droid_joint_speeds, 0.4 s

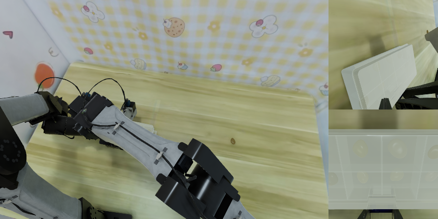R joints 61 142 125 -74 3 67, 237 182 32, 4 -3 -100, -10 -99 3, 25. L joints 30 114 59 -62 53 54, 274 235 40, 17 -82 -54, -27 -57 78, 0. Camera 101 11 615, 41 10 -91, 11 -99 -6

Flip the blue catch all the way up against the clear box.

[0.00, 0.00, 0.00, 0.00, 0.00, 0.00, 0.75, 0.00, 0.00, -0.01, 0.00, 0.00, 0.00, 1.00]
